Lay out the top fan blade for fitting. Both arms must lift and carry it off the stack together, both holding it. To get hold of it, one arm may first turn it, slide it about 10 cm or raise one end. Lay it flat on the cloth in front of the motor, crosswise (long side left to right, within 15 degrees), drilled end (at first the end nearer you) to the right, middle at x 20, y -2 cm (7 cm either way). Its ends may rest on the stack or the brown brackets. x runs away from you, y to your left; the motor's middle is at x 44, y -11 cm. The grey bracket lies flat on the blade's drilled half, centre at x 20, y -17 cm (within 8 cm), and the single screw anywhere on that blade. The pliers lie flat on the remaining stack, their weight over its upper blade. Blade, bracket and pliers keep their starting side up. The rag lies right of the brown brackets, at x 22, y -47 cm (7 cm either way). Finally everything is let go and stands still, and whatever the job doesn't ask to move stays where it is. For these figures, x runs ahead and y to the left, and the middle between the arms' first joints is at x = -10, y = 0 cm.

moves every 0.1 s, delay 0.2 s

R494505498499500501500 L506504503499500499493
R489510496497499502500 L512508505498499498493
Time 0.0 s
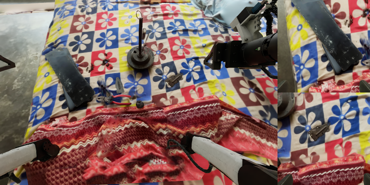C568 R572570307500588547600499502094 L393570301496589546600501507094

R474525491493499504487 L529521512495498496474
R460534486491498506487 L541531519493496494477
R447544481489499507488 L553540526490494493469
R444545479490501506494 L556544530490491493480
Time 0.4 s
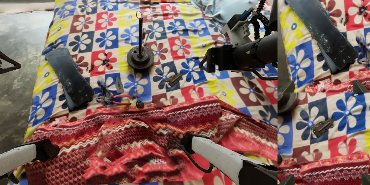C568 R567576306496591541600503505085 L399573303499590543600499504072

R443547480490503504500 L558545533490489494490
R444548482489504503500 L559545533490487495500
R444549484490505500500 L560545533491487496500
R444550485490506498500 L561544533491487498500
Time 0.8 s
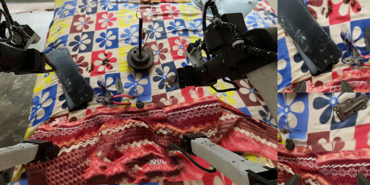C568 R545596297488597521599510513076 L423590312505596527600493505047

R443555486489507495500 L561541534492487499500
R444556486490507493500 L562538536493487500500
R447553488492507492500 L563538535494488502500
R451549488494507492500 L562540533494489504500
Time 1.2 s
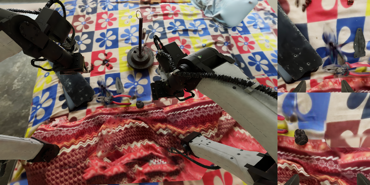C568 R528611291491599508599508515076 L441606319505599515599494512047

R465536493497507493500 L558539528494490505500
R477525496499507495500 L551537523493490506500
R490511500500506497500 L532527512493491506500
R497504501501505497500 L517519503492492507500
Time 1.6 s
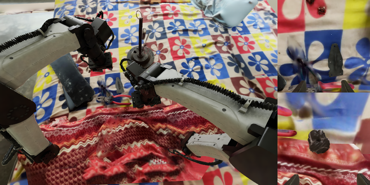C568 R511627286498600499599502514076 L465620332503599511598495518047

R501501501501503497500 L499510492492494507500
R502500500501502497500 L493504490494496507500
R502500500501502497500 L489503487494497507500
R502500500501502497500 L490503489495498506500
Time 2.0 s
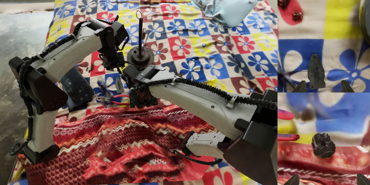C568 R510629287498600500599502511076 L474625337502600509597496523047

R502500500 L492503490495498505500
R502499500 L492503491496499505500
R502499500 L493503492496499504500
R501498499 L495503494497499504500
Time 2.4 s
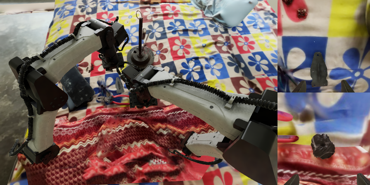C568 R510629287499600501600500509076 L473626336500600507597498524047

R501498499 L497502496498500502500
R501499498 L499502498
R502499498
R502500498
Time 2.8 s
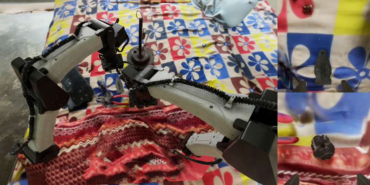C568 R509629287500600502600500509076 L472626334497600504597502525047

R502500498
hold
hold
hold
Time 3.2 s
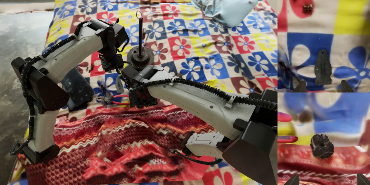C568 R510629287500600501600500509076 L472626334497600504597502525047

hold
hold
hold
L501498501
